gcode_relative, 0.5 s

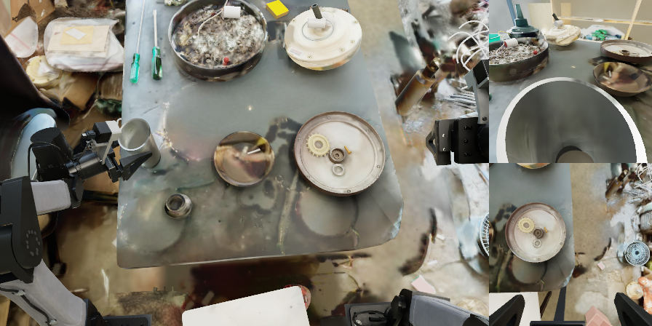R 273 -356 306, 46 0 -89, 1 -100 0, 91. L 398 228 85, 47 -86 -20, -88 -48 1, 63. Camera 6 10 885, 39 -2 -92, -5 -100 0

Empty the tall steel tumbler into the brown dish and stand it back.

T1 G91 G1 X0.0 Y0.0 Z0.0 A0.0 B0.0 C0.0 S91.6
T2 G91 G1 X-1.8 Y-0.4 Z1.8 A-0.2 B1.1 C-0.1 S21.8
